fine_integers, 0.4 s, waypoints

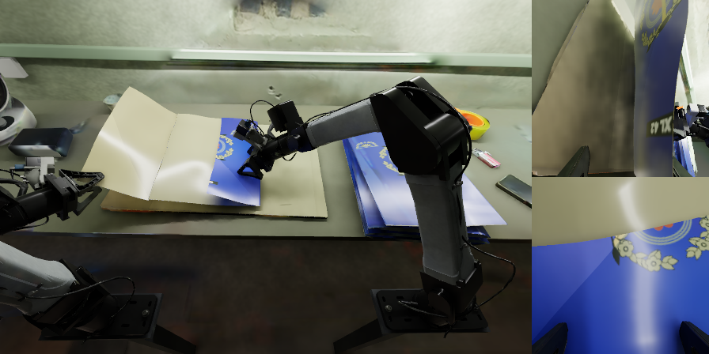R 399 58 38, 20 76 -62, 96 -28 -3, 92. L 266 415 98, 80 -48 -35, 7 -51 85, 53. Camera -105 11 536, 66 -2 -75, -2 -100 1
39852,5761,3825,-19482,-14461,-9158,9220,26553,41480,9763,19620,6178,9386,5293

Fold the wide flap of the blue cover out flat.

39947,5274,8045,-20376,-14695,-8985,8805,28206,42449,17431,22326,3299,10705,9190
